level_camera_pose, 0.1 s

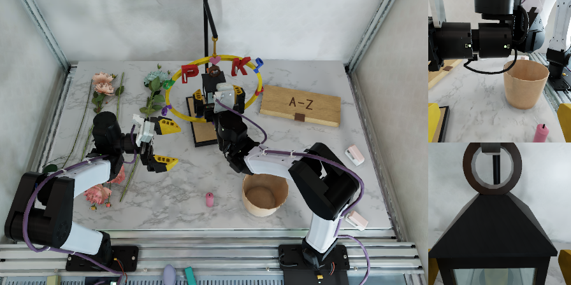R 13 715 590, -18 -2 98, 98 0 18, 93. L -100 734 417, 100 0 -2, -2 -2 -100, 91. Camera 950, 1 87 50, 100 -1 0
R503679398482498598598500518093 L475684354600500498498498400091

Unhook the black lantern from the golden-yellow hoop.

R502681398481500598598500519093 L475684354600500498498498400093
